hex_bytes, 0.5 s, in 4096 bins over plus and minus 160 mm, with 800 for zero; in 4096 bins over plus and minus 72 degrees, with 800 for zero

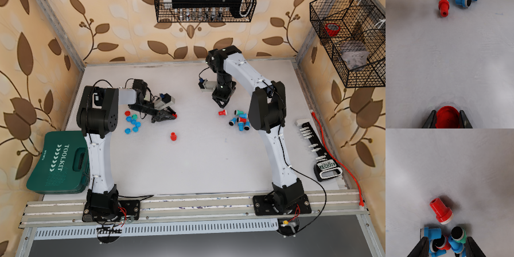R 126 758 597, 10 99 -4, 47 -1 88, 40. L -99 818 573, 87 49 -1, 0 -1 -100, 25. Camera 831, -1 85 52, 100 1 0

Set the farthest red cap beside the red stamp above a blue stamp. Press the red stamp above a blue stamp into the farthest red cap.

8987A797478F6E45AA9938008008008027FE802CF2
